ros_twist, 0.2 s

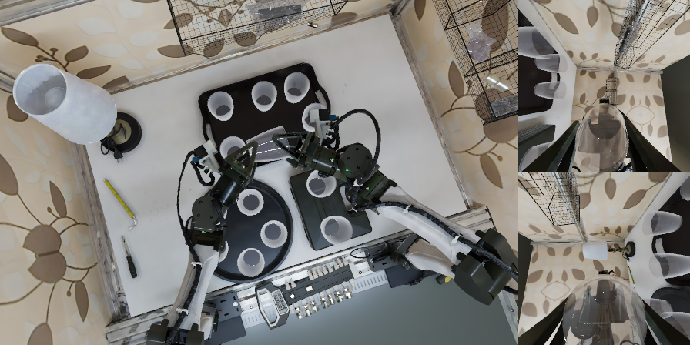R 385 -24 269, 63 77 -9, -6 -6 -100, 75. L 387 37 264, 62 -78 1, 3 4 100, 61. Camera 254 64 974, 11 -3 -99, -29 -96 0

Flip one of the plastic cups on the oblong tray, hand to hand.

right_twist: {linear: {x: 0.003, y: -0.003, z: 0.000}, angular: {x: 0.02, y: -0.02, z: -0.03}}
right_gripper: {position: 0.095}
left_twist: {linear: {x: -0.001, y: -0.001, z: 0.002}, angular: {x: 0.00, y: 0.00, z: 0.00}}
left_gripper: {position: 0.021}
